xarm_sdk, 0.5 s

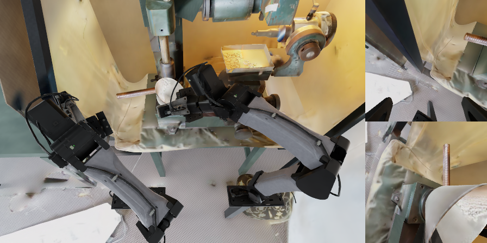R 239 69 290, 43 62 -66, 73 19 66, 6. L 138 334 322, 61 33 -72, 47 -88 0, 92. Camera -155 38 823, 53 1 -85, -1 -100 -2
right.set_servo_cartesian([239.4, 68.7, 290.0, 135.0, -22.0, 124.8])
right.set_gripper_position(57)
left.set_servo_cartesian([138.1, 333.9, 322.3, -179.7, -44.3, 28.1])
left.set_gripper_position(850)

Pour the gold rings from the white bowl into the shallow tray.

right.set_servo_cartesian([233.7, 110.3, 237.5, 143.0, -14.7, 124.9])
right.set_gripper_position(43)
left.set_servo_cartesian([137.9, 333.8, 322.5, -179.6, -44.3, 28.1])
